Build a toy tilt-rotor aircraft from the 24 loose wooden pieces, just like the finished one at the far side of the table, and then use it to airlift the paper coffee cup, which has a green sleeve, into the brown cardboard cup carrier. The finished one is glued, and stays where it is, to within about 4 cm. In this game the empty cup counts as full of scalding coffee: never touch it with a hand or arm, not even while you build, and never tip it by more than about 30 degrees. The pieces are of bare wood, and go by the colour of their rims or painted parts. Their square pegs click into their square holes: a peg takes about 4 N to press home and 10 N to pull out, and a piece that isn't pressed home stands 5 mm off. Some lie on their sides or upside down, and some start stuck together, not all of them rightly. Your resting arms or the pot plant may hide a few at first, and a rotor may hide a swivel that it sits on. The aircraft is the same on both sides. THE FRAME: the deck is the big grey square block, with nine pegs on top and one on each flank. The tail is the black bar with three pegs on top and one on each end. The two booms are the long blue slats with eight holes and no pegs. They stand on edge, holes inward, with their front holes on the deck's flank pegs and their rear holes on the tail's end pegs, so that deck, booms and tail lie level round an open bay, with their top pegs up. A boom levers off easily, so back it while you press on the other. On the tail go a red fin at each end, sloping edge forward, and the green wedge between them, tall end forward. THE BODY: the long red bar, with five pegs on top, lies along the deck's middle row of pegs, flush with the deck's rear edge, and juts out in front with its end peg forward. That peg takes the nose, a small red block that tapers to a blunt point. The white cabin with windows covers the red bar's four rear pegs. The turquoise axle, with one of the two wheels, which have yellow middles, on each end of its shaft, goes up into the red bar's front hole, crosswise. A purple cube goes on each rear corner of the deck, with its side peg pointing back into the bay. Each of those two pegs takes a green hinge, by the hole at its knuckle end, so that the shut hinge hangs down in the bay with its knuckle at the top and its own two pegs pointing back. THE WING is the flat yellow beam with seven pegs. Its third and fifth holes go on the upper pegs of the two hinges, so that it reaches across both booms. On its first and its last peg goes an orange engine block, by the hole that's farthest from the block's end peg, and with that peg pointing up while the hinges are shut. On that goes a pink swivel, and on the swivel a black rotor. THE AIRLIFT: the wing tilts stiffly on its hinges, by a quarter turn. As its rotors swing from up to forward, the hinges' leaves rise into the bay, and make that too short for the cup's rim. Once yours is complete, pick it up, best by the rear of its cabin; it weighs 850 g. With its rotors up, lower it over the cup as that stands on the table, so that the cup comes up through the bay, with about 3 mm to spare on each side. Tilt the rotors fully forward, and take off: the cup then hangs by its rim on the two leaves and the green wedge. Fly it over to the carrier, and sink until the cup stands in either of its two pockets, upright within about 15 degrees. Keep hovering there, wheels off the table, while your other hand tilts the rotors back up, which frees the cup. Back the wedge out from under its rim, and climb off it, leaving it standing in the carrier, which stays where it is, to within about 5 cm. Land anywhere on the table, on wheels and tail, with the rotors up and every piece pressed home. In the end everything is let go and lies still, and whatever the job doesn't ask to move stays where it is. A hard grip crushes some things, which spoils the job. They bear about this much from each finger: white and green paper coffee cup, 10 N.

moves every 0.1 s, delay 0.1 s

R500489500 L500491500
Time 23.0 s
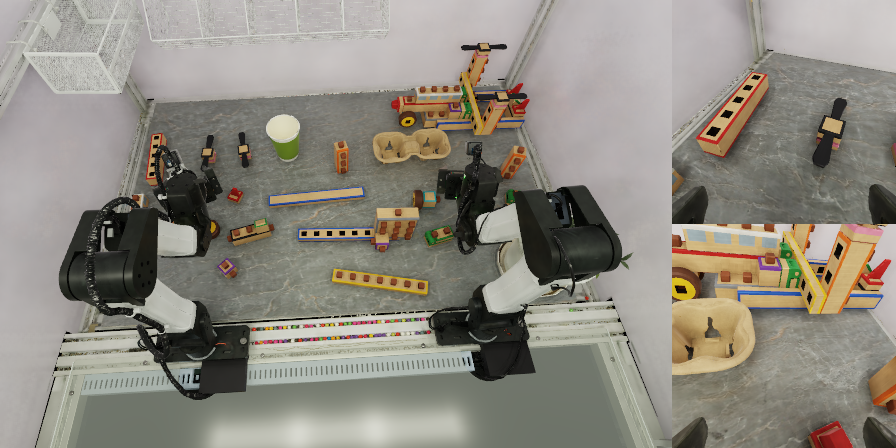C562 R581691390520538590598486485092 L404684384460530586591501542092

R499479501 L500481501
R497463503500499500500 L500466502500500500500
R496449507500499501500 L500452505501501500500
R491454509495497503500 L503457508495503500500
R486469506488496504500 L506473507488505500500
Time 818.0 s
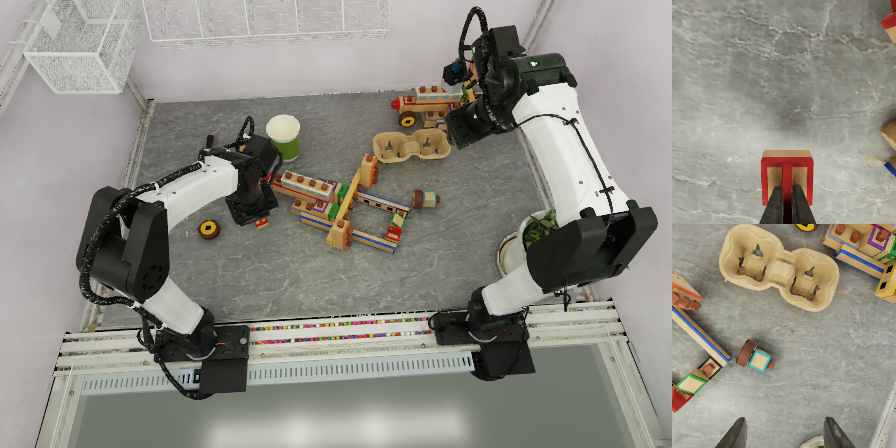C562 R563648379494591540591488540045 L455697356493598516588498547006

L511501474502485505495
L504502478503486505495
L500503481502488505495
L498502483502490505495
L496501487502492505495
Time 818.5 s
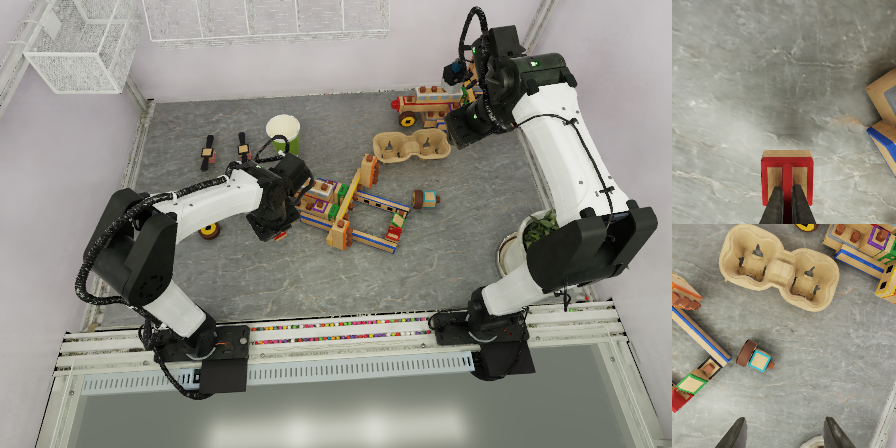C562 R563648379494591540591488540045 L463698350491598518582497557006

L492501490502494506495
L489504492501495506495
L487507494501497506495
L486509494500498505495
L487511495500499505495
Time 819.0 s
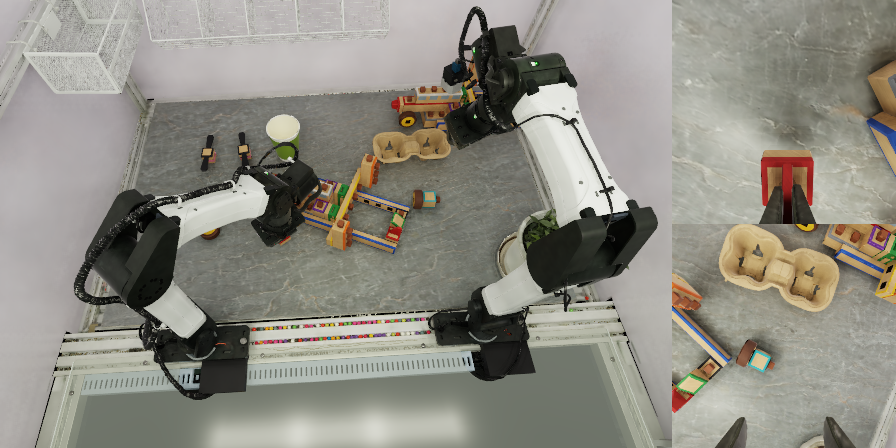C562 R563648379494591540591488540045 L464699348489598519580497560006

L489511496500499505495
L489508497500499505495
L489506497500499505495
L489504496500499505495
L488503496500499505495
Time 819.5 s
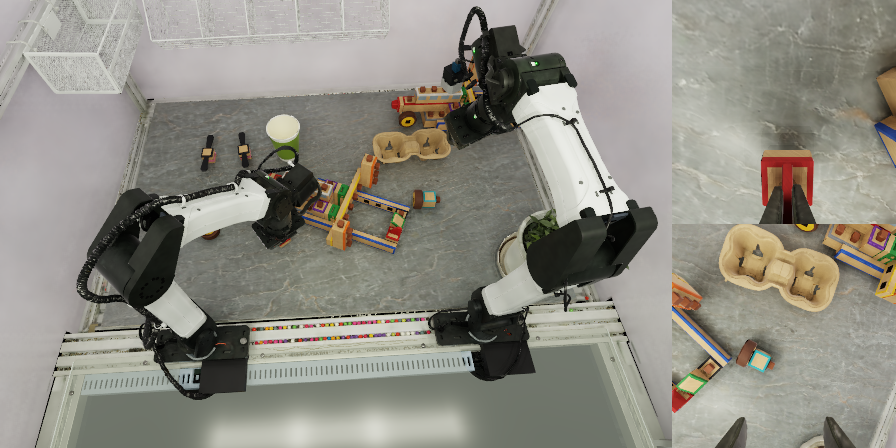C562 R563648379494591540591488540045 L464701349490598519580496560006

L488503495499500506495
L488503495499500506495
L489502496499500505495
L492502496499500504495
L494501497
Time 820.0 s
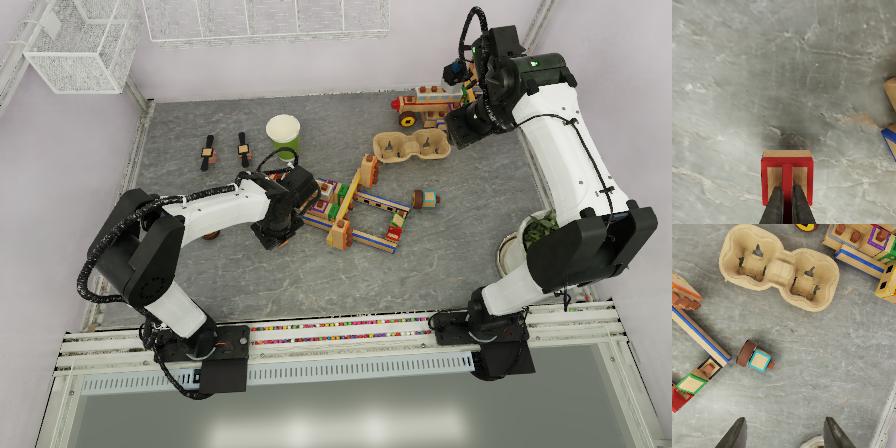C562 R563648379494591540591488540045 L462702348487597520580499561006

L496500498
L498500498
hold
hold
hold
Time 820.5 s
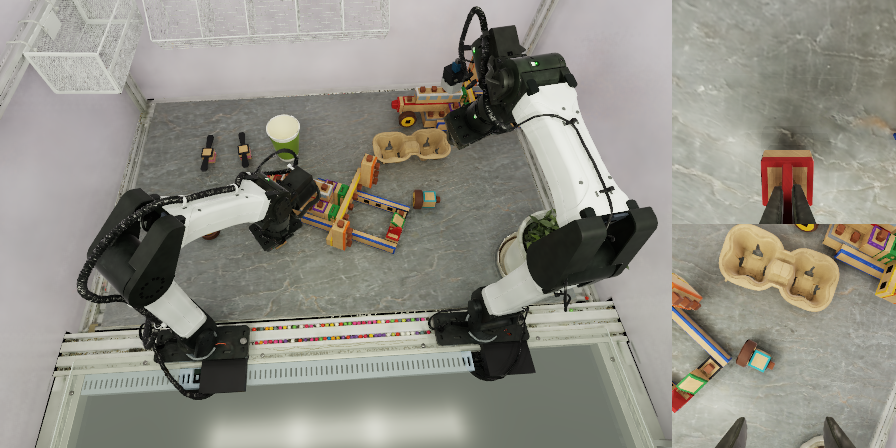C562 R563648379494591540591488540045 L461702348485597519580500561006

hold
L501501500
L501503500
L500505500
L500507501500499499495
L501507502
L503507504
L504506504
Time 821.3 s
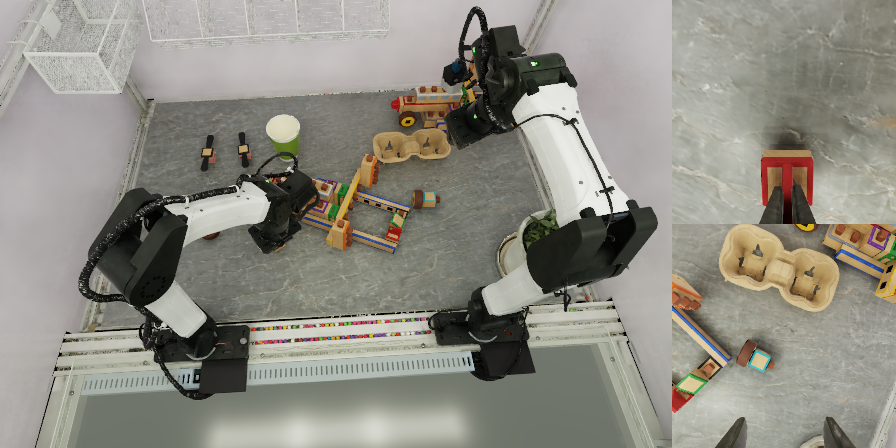C562 R563648379494591540591488540045 L460704346484597518580502561006

L504505505
L503505504
L503504504
L503503504
L503502504
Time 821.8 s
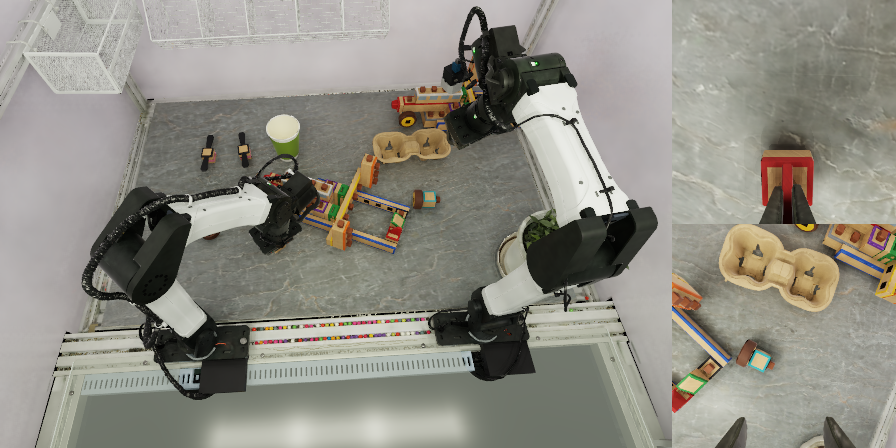C562 R563648379494591540591488540045 L460705347484597518580502561006

L503502504
L503502504
L503501503
L503501503
L502500502
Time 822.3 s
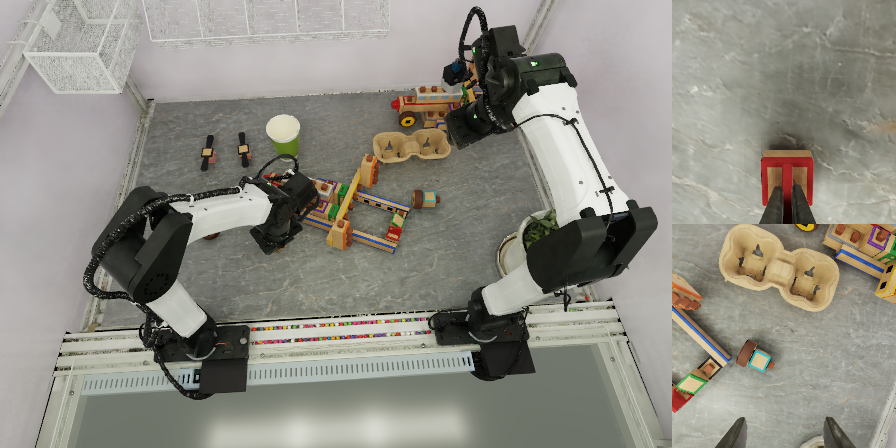C562 R563648379494591540591488540045 L461706347485597519580501561006

L502500501
hold
hold
L500500500500500500517
L499499500500500500517
